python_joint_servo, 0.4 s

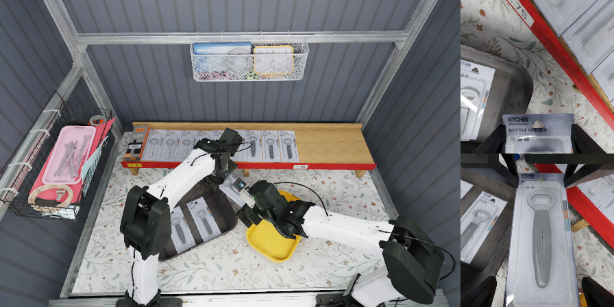R joints 50 88 53 -9 14 -8, 301 -8 133, 62 38 -68, 69 -68 25, 88. L joints -33 114 101 -61 -11 -78, 394 84 140, 33 0 -94, 68 -69 24, 67. Camera -107 54 902, 62 -1 -78, -2 -100 -1
right.servo_j([0.872, 1.537, 0.926, -0.160, 0.238, -0.139])
right.gripper.move(0.088)
left.servo_j([-0.579, 1.992, 1.767, -1.061, -0.199, -1.353])
left.gripper.move(0.067)

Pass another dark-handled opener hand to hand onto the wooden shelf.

right.servo_j([0.865, 1.564, 0.954, -0.146, 0.222, -0.141])
right.gripper.move(0.089)
left.servo_j([-0.579, 1.992, 1.767, -1.062, -0.199, -1.353])
left.gripper.move(0.054)
